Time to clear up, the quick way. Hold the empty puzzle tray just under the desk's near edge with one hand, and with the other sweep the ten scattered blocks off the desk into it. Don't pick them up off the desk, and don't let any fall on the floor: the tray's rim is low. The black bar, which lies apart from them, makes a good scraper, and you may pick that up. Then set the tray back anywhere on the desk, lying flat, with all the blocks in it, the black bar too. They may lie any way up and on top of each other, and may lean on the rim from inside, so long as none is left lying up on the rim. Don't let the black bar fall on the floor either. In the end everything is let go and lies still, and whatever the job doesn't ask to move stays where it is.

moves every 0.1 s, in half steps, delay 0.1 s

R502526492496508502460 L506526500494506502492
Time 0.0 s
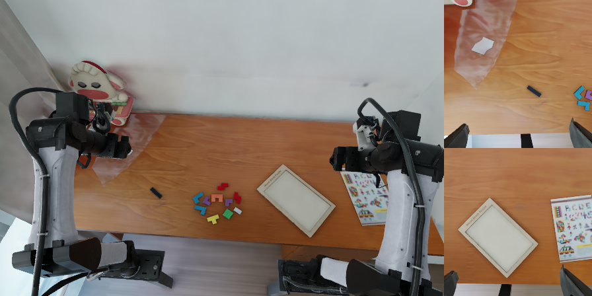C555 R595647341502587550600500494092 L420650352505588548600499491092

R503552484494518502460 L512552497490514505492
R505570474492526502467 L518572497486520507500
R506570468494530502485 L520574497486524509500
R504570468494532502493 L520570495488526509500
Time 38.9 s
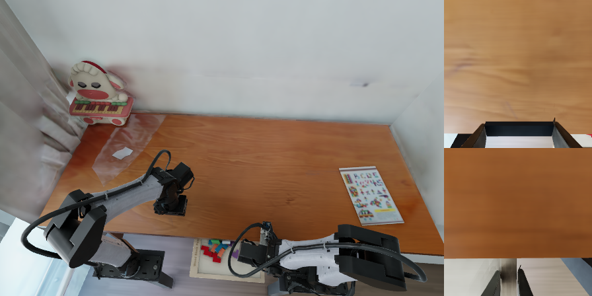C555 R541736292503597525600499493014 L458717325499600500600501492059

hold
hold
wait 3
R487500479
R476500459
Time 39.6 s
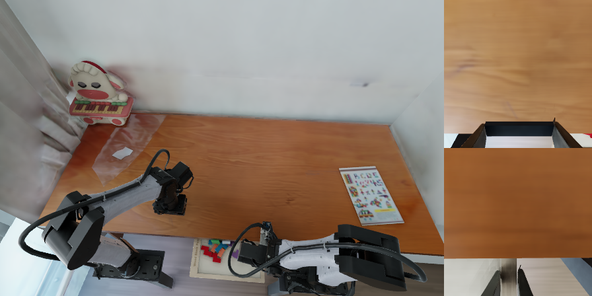C555 R541736292503597525600499493014 L458716325500600501600500492059

R463500442
R451496439500506502490
R437488437502508508490
R420480434503510514490
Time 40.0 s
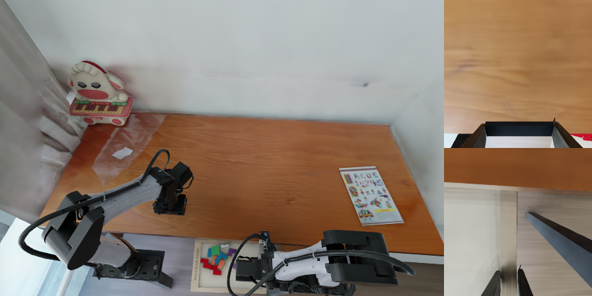C555 R541738283509597524600492497014 L458716325500600501600500492059

R423450448501512516490
R438424465501512516490
R447436479499510518490
R441426483499506522490
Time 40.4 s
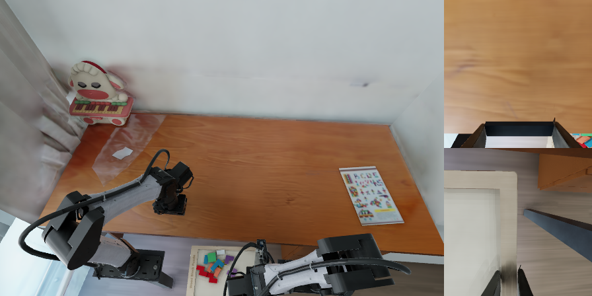C555 R537733277512596525599489495014 L458716325500600501600500492059

R447414487499504518490
R451424489499502520490
R446426509497502524490
R457424528499500518490
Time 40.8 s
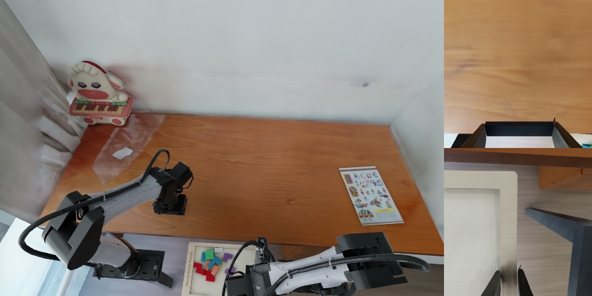C555 R536723276511596525599491493014 L458716325500600501600500492059

R459434528499500516490
R456454544499496518490
R461470566501496516490
R468476576503494514490
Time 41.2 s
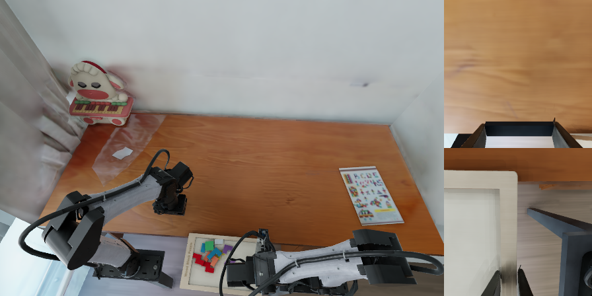C555 R536718282510597523599492489014 L458716325500600501600500492059

R470480580503490514490
R474482583505488512490
R478484583505486510490
R481484585504486508490
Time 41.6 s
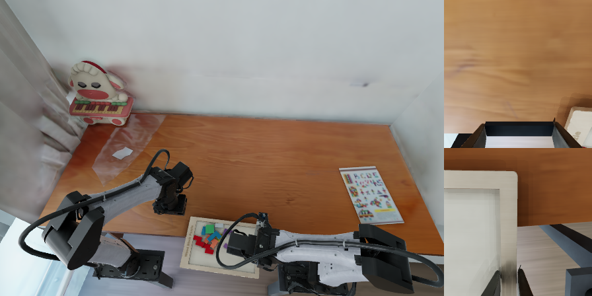C555 R535718295508597522599495487014 L458716325500600501600500492059

R483486587504486506490
R479488585502486506490
R473486590502486508490
R465480596505488510490
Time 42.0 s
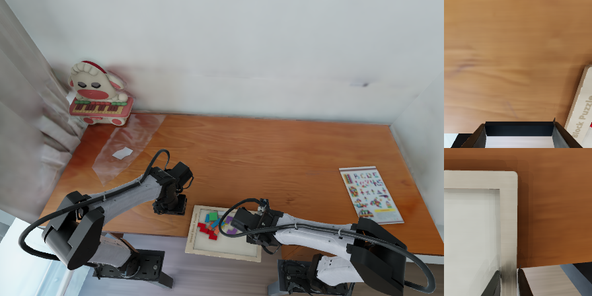C555 R538720308509597522599493488014 L458716325500600501600500492059

R465478594505488510490
R465482596505488510490 L518498497496500500490
R467486598505488510490 L536498494492500500490
R469488590505490510490 L546498498492498498490
